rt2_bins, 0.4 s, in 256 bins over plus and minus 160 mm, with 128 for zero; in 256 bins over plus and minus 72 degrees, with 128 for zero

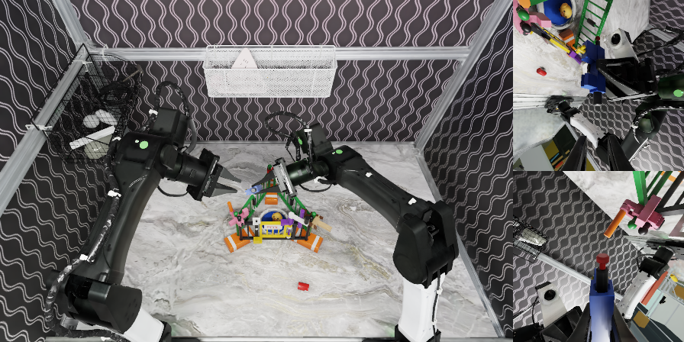R 337 58 254, -17 92 -36, -75 -36 -56, 16. L 291 114 334, 15 -76 -63, 66 -40 64, 22. Camera -125 56 891, 63 1 -78, 0 -100 -1

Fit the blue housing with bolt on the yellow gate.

0 128 128 128 128 128 128 253 128 128 128 128 128 128 196
